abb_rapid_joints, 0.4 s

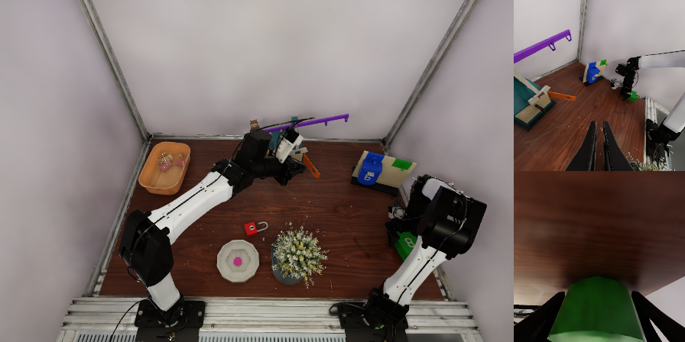R joints -30 115 77 -70 13 -34, 229 -472 17, -39 0 -92, 7 -100 -2, 85. L joints -39 96 87 -14 27 -6, 338 -75 302, 34 -87 -37, -85 -45 28, 9. Camera -147 63 894, 62 -1 -79, 0 -100 2
T_ROB_R: MoveAbsJ [-30.1,115.0,76.7,-70.3,12.9,-34.0], vmax, fine, tool0;
T_ROB_R: g_MoveTo 85.4;
T_ROB_L: MoveAbsJ [-39.1,96.2,86.5,-14.2,27.1,-5.7], vmax, fine, tool0;
T_ROB_L: g_MoveTo 9.2;

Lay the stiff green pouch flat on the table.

T_ROB_R: MoveAbsJ [-30.1,113.9,76.3,-69.8,13.0,-34.1], vmax, fine, tool0;
T_ROB_R: g_MoveTo 67.4;
T_ROB_L: g_MoveTo 8.7;
